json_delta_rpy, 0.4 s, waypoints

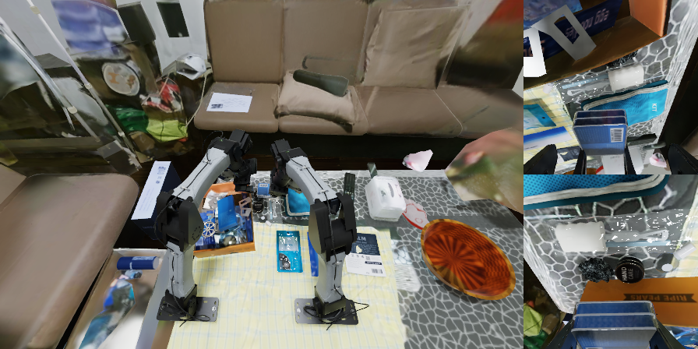R 402 -66 151, 19 24 -95, -98 10 -17, 55. L 415 21 188, 17 -34 -92, 97 -11 22, 88. Camera -89 -45 838, 64 4 -77, 2 -100 -3

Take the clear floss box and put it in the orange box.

{"right": {"position": {"x": -2.1, "y": -3.8, "z": 6.8}, "rotation": {"roll": -0.3, "pitch": -0.8, "yaw": -0.5}, "grip": 0.41}, "left": {"position": {"x": -3.1, "y": -4.1, "z": -10.4}, "rotation": {"roll": 0.5, "pitch": 1.6, "yaw": 0.0}}}
